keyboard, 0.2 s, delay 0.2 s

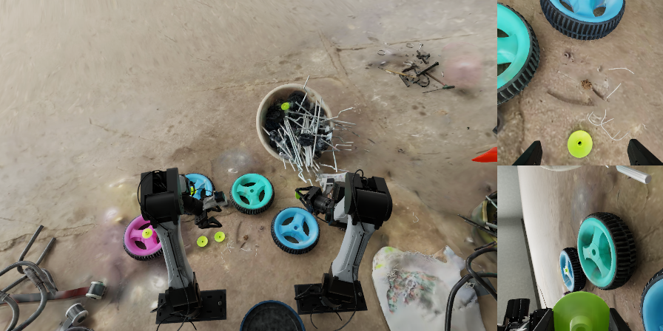R 187 967 516, -64 44 62, 35 90 -27, 42. L -130 1004 436, 70 71 -7, 9 -19 -98, 70. Camera 1160, -1 83 56, 100 1 0

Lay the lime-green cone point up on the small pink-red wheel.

R> d52 f14 s1 k7 l12 x4 L> d1 f17 s9 i2 e4 j9
